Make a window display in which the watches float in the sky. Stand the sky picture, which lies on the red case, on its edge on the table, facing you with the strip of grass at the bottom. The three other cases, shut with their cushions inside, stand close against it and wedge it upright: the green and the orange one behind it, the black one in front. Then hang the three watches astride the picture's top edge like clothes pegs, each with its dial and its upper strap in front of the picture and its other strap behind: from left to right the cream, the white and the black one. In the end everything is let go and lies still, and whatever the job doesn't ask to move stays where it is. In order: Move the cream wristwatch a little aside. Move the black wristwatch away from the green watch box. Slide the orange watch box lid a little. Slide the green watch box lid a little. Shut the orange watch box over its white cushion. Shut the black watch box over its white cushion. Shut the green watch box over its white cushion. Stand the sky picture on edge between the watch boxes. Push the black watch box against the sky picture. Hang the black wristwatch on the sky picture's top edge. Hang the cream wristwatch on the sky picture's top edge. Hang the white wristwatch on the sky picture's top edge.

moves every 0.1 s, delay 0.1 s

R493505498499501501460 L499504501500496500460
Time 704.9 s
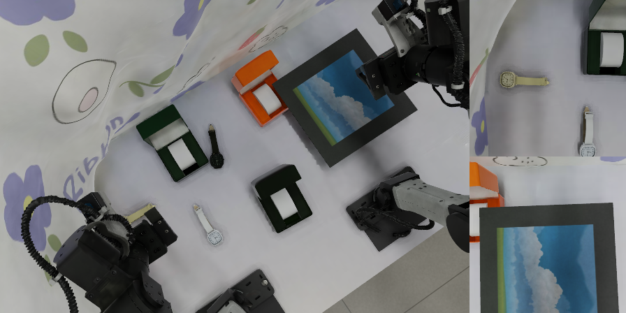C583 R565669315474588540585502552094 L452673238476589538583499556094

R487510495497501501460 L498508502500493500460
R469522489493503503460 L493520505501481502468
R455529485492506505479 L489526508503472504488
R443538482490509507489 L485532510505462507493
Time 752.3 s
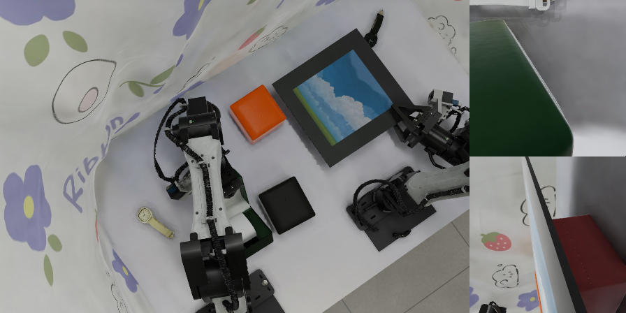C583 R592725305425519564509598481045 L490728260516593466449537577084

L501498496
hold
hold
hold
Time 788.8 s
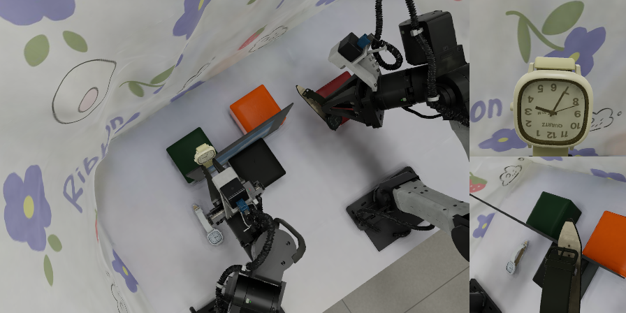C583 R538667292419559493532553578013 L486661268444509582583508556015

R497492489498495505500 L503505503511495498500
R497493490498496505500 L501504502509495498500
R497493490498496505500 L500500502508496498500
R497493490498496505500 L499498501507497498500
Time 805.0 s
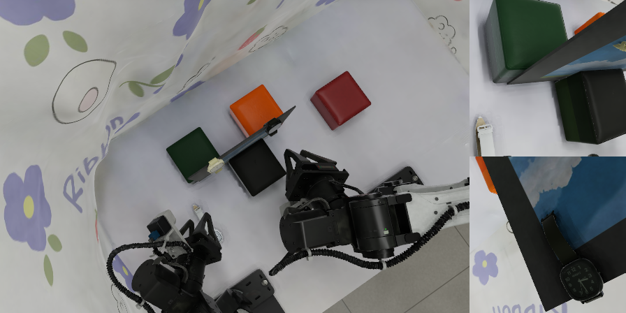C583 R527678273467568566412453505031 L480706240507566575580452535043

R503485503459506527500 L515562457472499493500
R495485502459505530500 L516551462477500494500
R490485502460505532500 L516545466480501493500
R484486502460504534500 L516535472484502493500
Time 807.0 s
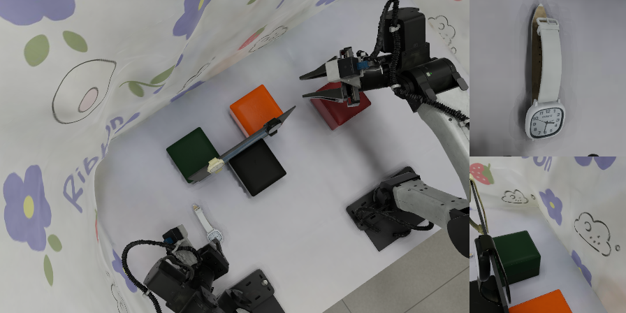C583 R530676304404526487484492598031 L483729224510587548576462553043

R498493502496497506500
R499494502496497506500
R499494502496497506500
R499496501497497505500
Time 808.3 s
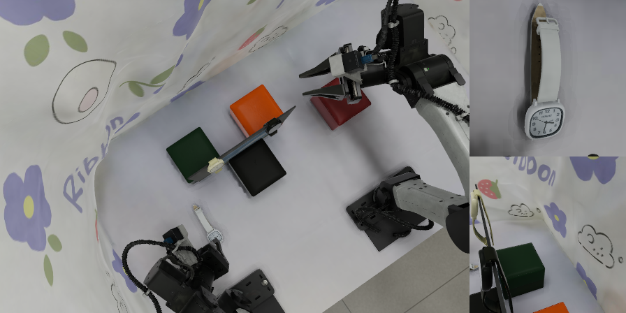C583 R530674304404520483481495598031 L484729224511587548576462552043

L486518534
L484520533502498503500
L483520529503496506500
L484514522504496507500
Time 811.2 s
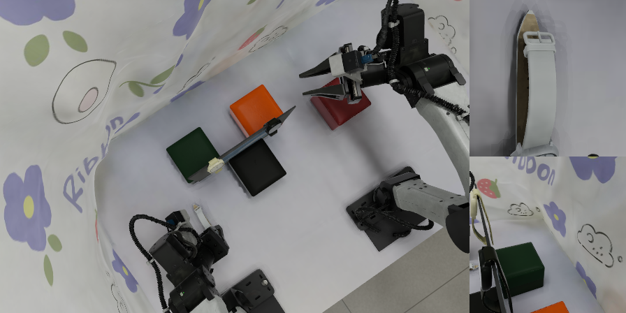C583 R530674304404520483482495598031 L485737231517589543573460555043

L486505519507503508500
L486508520507503509500
L486508519507503509500
L486508519507503509500
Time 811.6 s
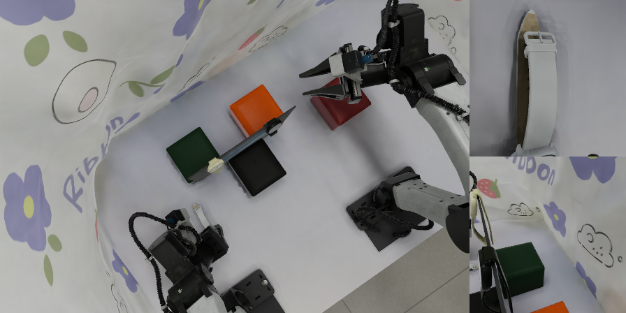C583 R530674304404520483482495598031 L485737231518589542573460555043

L486508519508503508500
L486508519508503508500
L486508519508502508500
L486507519508503508500
L486507519508503508500
L486507519508503508500
L486507519508503508500
L486507519508503508500
L486507519508503508500
L486507519508503508500
L486507519508503508500
L486507519508503508500
L486507519508502508500
L500500500500500500500
hold
L500500500
L500502500
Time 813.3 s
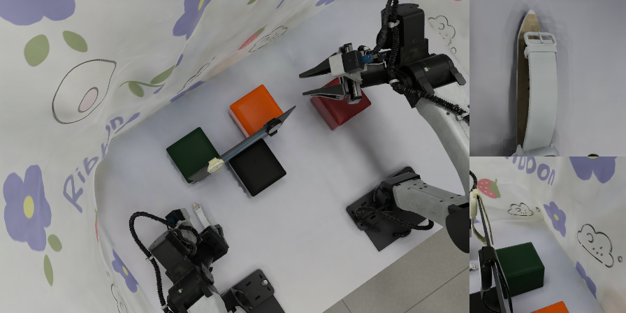C583 R530674304404520483482495598031 L485737231518589542574460555043

L500502500
L500494499
L500487497
L498480498
L497475500
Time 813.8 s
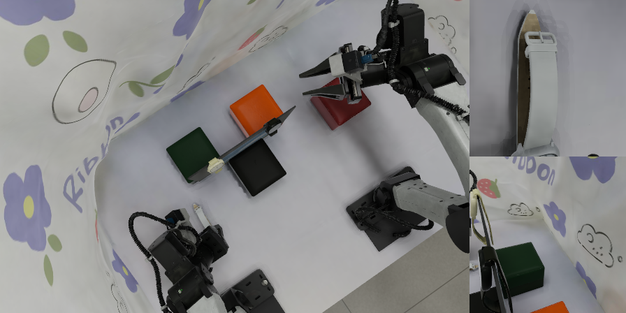C583 R530674304404520483482495598031 L485736230518589541573460555043

L491478508504503504500
L487485513507504507500
L487493514507505508500
L487495515508504508500
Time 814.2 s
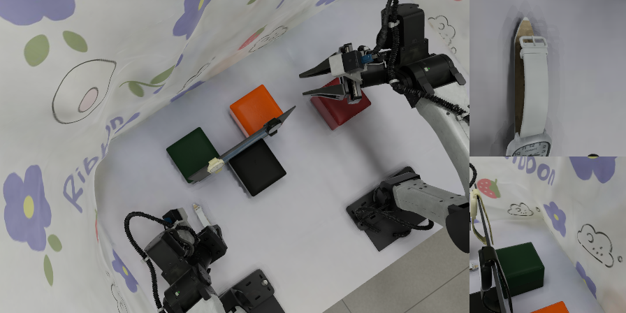C583 R530674304404520483482495598031 L484732231518589541574460554043

L487495514507504507500
L489496512506503506500
L492497509504502504500
L493497508504502504500
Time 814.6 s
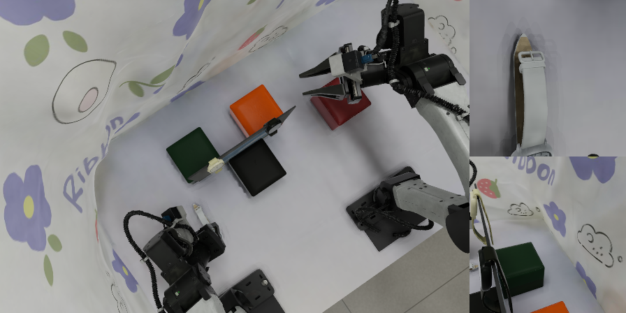C583 R530674304404520483482495598031 L483732233516589544576461552043

L493497507503502503500
L493497507503502503500
L494498506503501503500
L495497505503501503500
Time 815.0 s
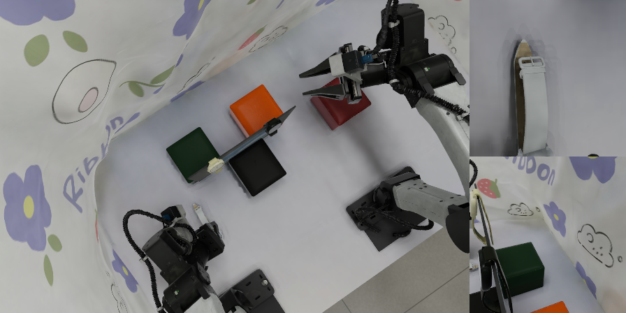C583 R530674304404520483482495598031 L482732233515588545577461550043

L497497504
L498497502
L499498501
hold
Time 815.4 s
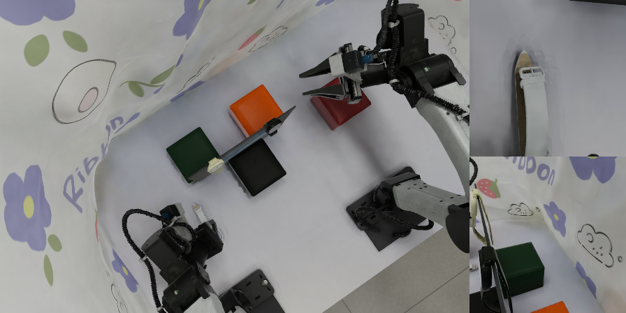C583 R530674304404520483482495598031 L481731234514588546579462549043

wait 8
L500504501
L500509502500499500500
L501515503500498500500
L503520502499497499500
L504524499498497498500
L504523498497497498500
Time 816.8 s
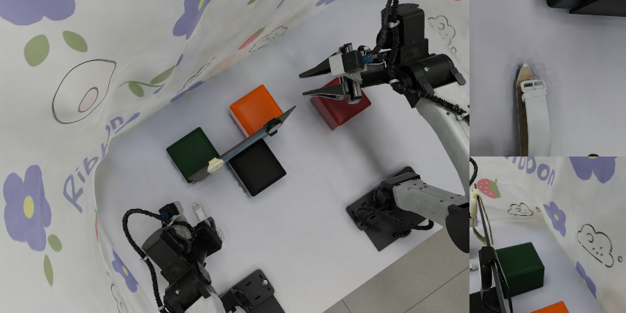C583 R530674304404520483482495598031 L480733236512586549579462548043

L503520498497497498500
L504518497497497498500
L504515496496497498500
L504514495496497497500
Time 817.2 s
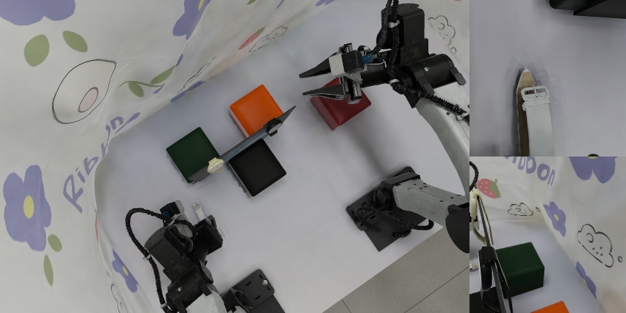C583 R530674304404520483482495598031 L480735237511586550579462548043

L504513494495498497500
L504514493495498497500
L504514493495498497500
L503512494496498498500
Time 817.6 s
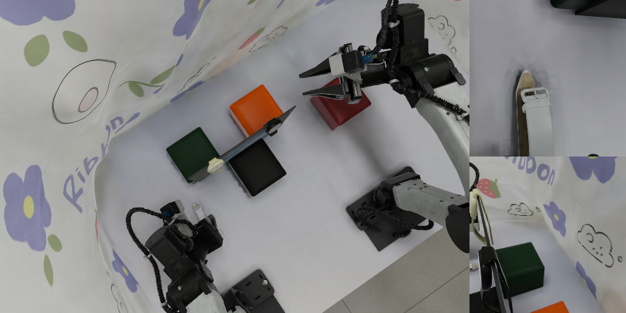C583 R530674304404520483482495598031 L480736237512586550578461549043

L502507496497499499500
L500503498
hold
hold
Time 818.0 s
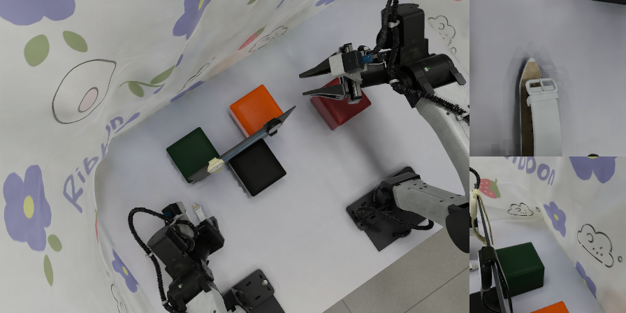C583 R530674304404520483482495598031 L481738236512587548577461551043

hold
hold
hold
L500500500500500500495
L500500500500500500495
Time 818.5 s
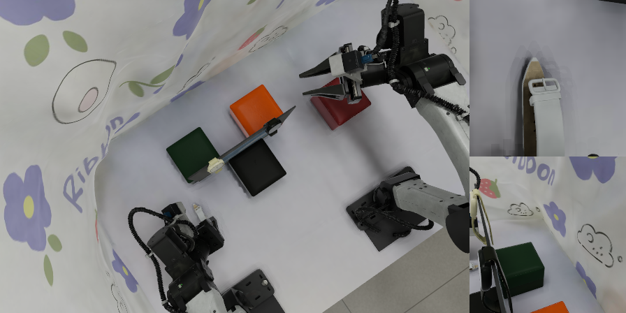C583 R530674304404520483482495598031 L481738236512587547577462551042

L500500500500500500492
L500500500500500500492
L500500500500500500492
L500500500500500500492
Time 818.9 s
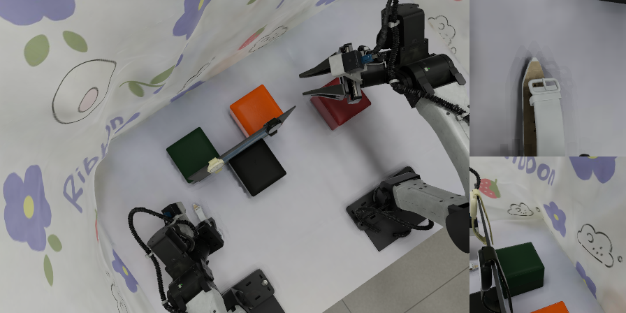C583 R530674304404520483482495598031 L481738236512587547577462551032

L500500500500500500492
L500500500500500500492
L500500500500500500492
L500500500500500500492
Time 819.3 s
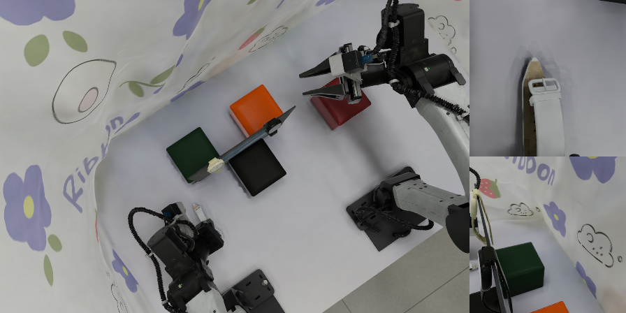C583 R530674304404520483482495598031 L481738236512587547577462551021

L500500500500500500492
L500500500500500500492
L500500500500500500493
L501500500500500500494
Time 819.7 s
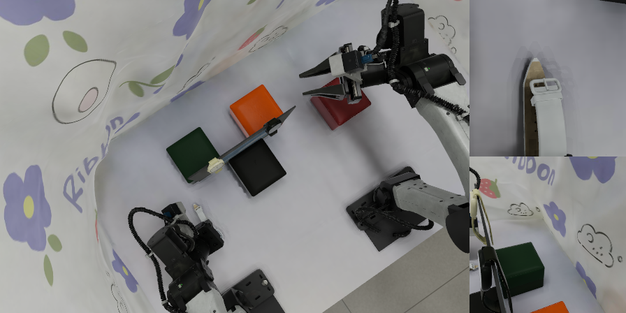C583 R530674304404520483482495598031 L481739236512587547577462551014

L500500500500500500495
L500500500500500500495
L501482500500500500506
L500465500
L500465500
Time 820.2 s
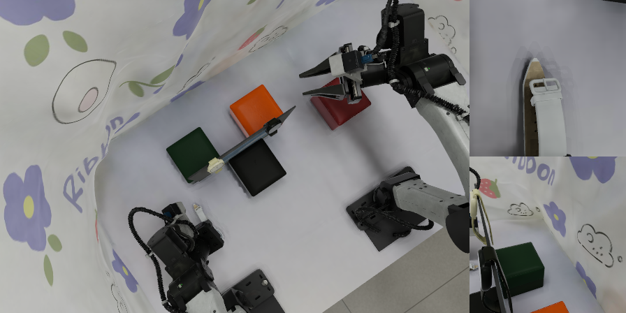C583 R530674304404520483482495598031 L481738236512588547577462552013

L500473500
L504489496
L505495494
L503493497
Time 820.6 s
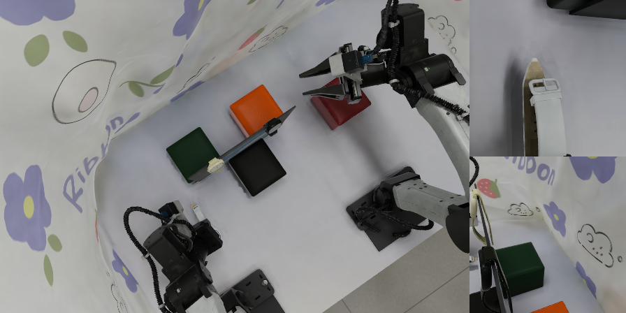C583 R530674304404520483482495598031 L481732236512588547577462551013

L500492499
L499493501
L499496501
hold
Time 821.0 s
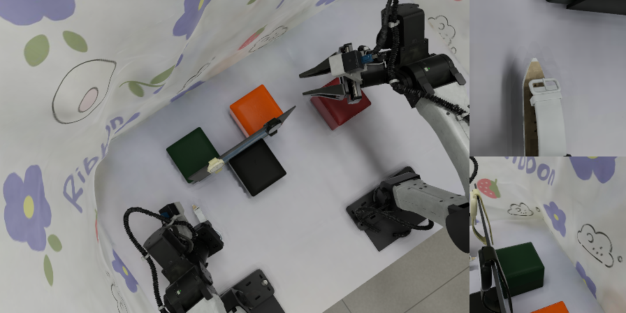C583 R530674304404520483482495598031 L481730236512588547577462551013

hold
hold
hold
L501496499501503503500
L503492498500506507500
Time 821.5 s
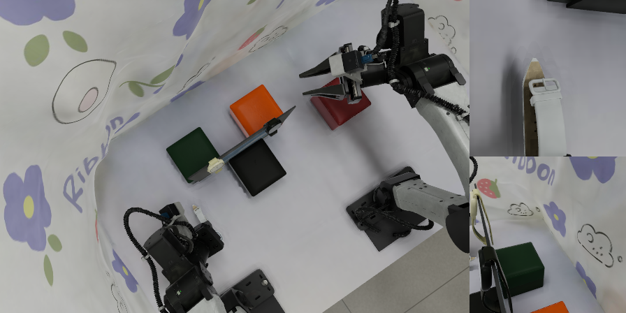C583 R530674304404520483482495598031 L481730235512588547577462552013

L507482493499514515500
L511476489498521522500
L511472485495528528500
L509472483492531531500
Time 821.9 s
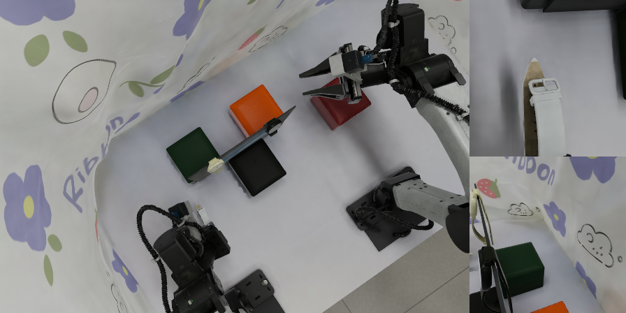C583 R530674304404520483482495598031 L484723235506588548588473539013

L505474484489532532500
L500475486488532533500
L497475491487532534500
L495474496486532535500
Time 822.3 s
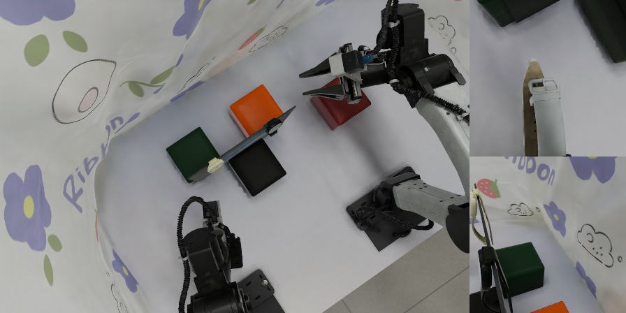C583 R530674304404520483482495598031 L489711233495590544600503506013

L494474502486532536500
L493476506484532537500
L493477510484531538500
L494475514485531539500
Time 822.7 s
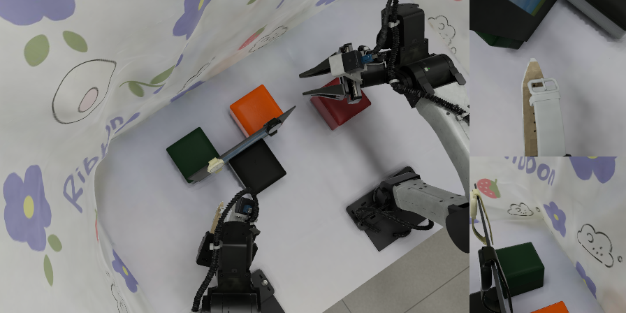C583 R530674304404520483482495598031 L491701235482589541590532470013

L496473517486531539500
L497472518487531540500
L499471519487530541500
L501469519488530542500
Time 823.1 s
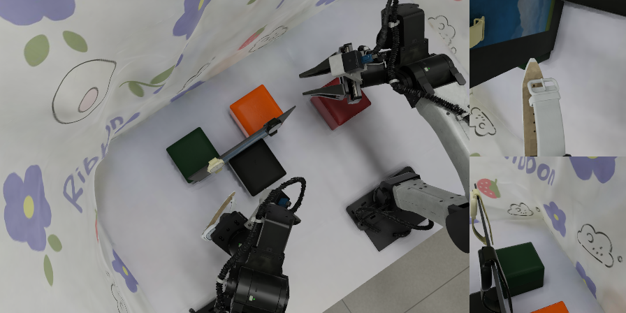C583 R530674304404520483482495598031 L494692242466585540559553439013

L502465520489530543500
L503463521489530544500
L503461521488528546500
L504460522488527547500
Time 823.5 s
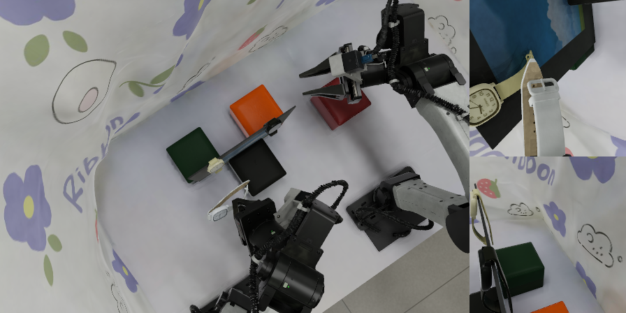C583 R530674304404520483482495598031 L499680249453574549517562423013

L503460525487525549500
L502460527486523551500
L500464530485518551500
L500469532483515551500
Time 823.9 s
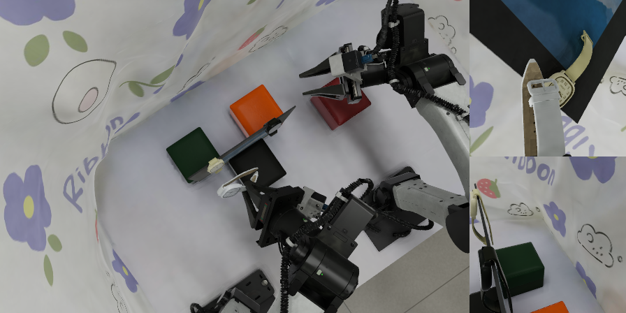C583 R530674304404520483482495598031 L503668257442558557474553420013

L497479532482510548500
L495485532482507544500
L493492528484503538500
L492495526485501533500
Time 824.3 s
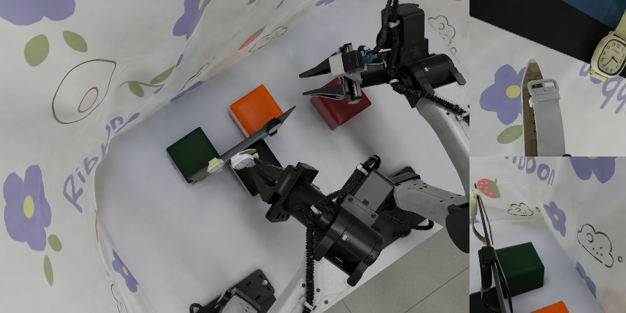C583 R530674304404520483482495598031 L504662267430542558449528418013

L492497520488500526500
L492498515490500521500
L494498509493500516500
L495498507495500513500
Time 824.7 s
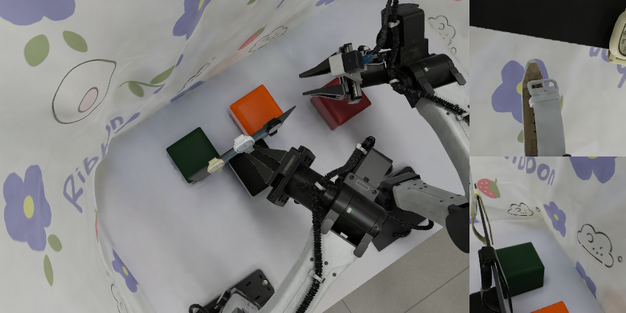C583 R530674304404520483482495598031 L503662272424535555445512417013

L497499506496500512500
L497501506496499511500
L497501506497499510500
L497501506497499510500
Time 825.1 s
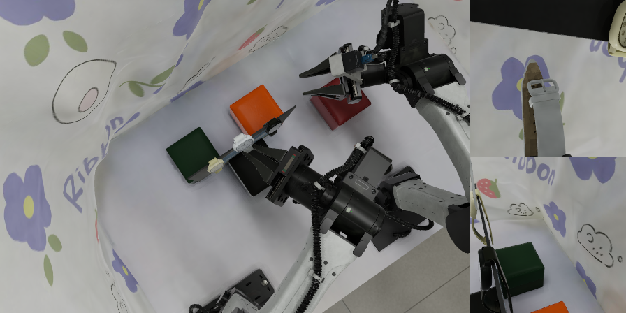C583 R530674304404520483482495598031 L503661273423533555445509417013

L497501504497499509500
L497500502497500506500
L498500500498500504500
hold
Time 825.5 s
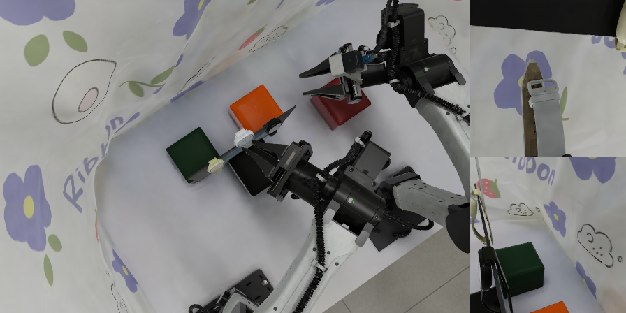C583 R530674304404520483482495598031 L502661274421529554445505417013

L500501499
L500502499
L500503499
L500503499
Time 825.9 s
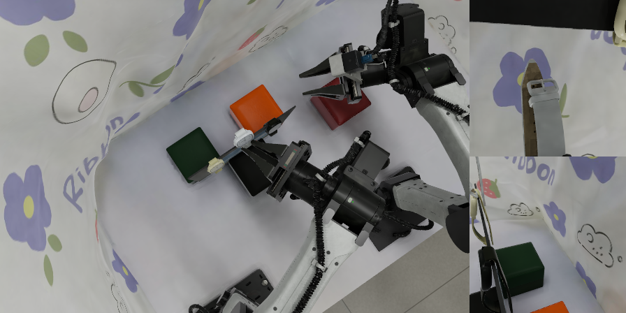C583 R530674304404520483482495598031 L502661274420528554445503417013

L500503499
L500502499
L501501500
hold
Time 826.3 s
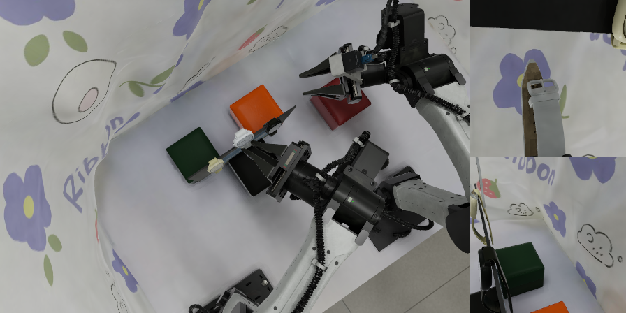C583 R530674304404520483482495598031 L502661274420528554445503417013

hold
L500505501
L498509502
L499512502
L500510502502500498500
L501506501504500496500
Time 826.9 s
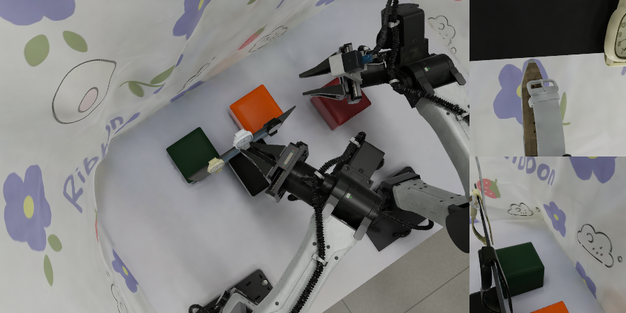C583 R530674304404520483482495598031 L502666274420528552445497417013

L502504499505500496500
L502505499505500496500
L502506500506500495500
L501506500507500495500
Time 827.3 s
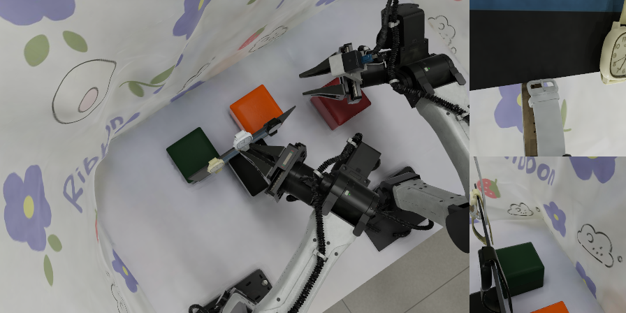C583 R530674304404520483482495598031 L501669273419528552445494417013

L501506501508500494500
L501506501508500494500
L501506501509500494500
L501513501509500494500
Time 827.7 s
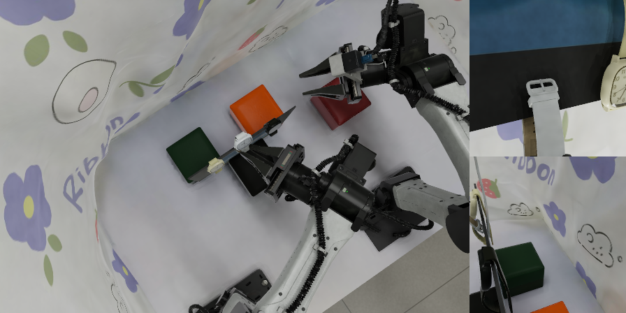C583 R530674304404520483482495598031 L502674274419528551445493417013

L500519501508500494500
L500521502508500494500
L501517503509500493500
L501512504509500493500
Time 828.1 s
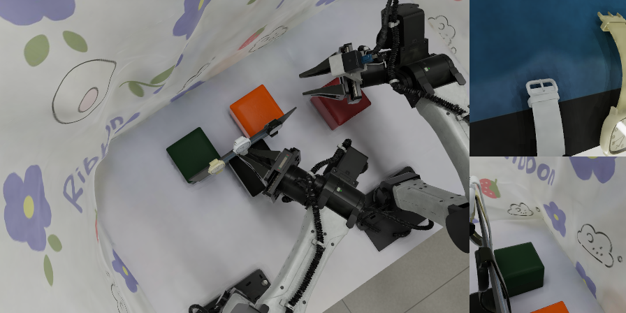C583 R530674304404520483482495598031 L501683273419528551445493417013

L501504504509500493500
L500502504508500494500
L500501503507500494500
L500502502507500495500
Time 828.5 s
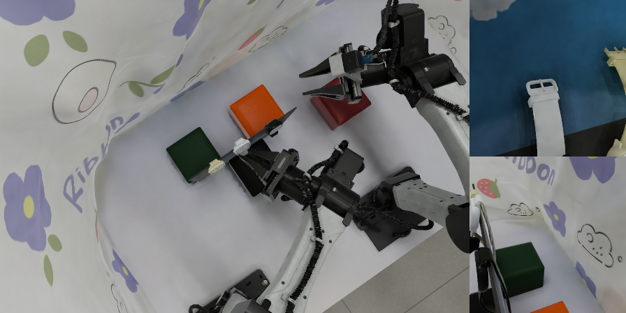C583 R530674304404520483482495598031 L501688274419528552445495417013

L500501502506500495500
L500501502506500495500
L500501502506500495500
L500503502505500495500
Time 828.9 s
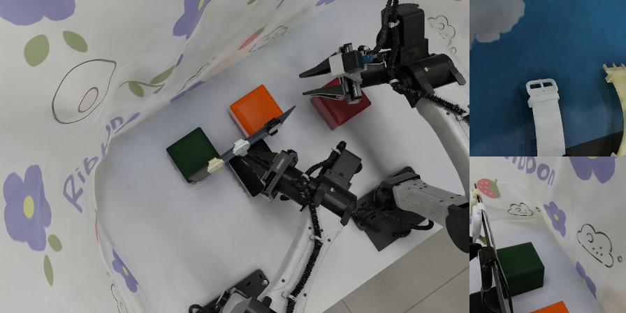C583 R530674304404520483482495598031 L501691274419527552445496417013

L500500502505500495500
L500498502504500495500
L500498502504500495500
L500498501504500495500
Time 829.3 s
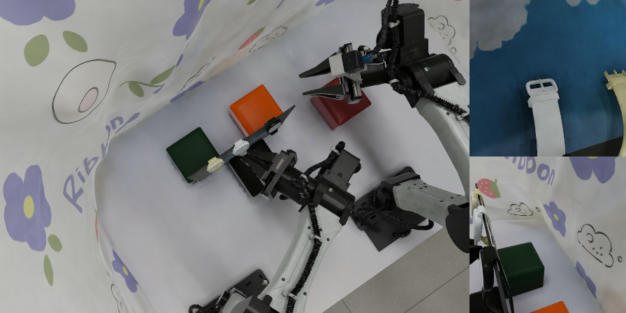C583 R530674304404520483482495598031 L501692274419526553445498417013

L501498501503500495500
L501498501503500495500
L500498501503500495500
L500498500502500496500
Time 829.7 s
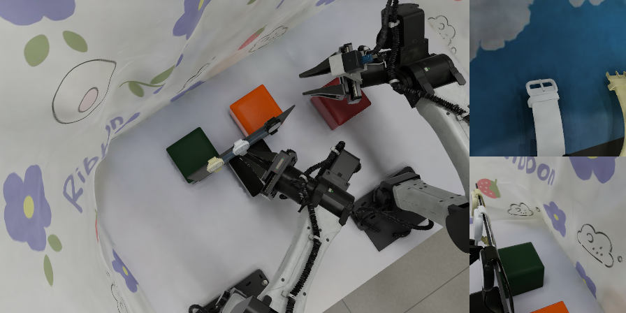C583 R530674304404520483482495598031 L501692274420527553445499417013

L500498500502500497500
hold
hold
hold
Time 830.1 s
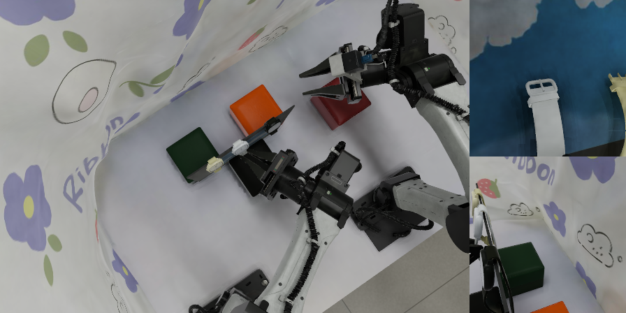C583 R530674304404520483482495598031 L501692274420529553445503417013

hold
L500499500500500501518
L500499500500500501518
L500499500500500501512
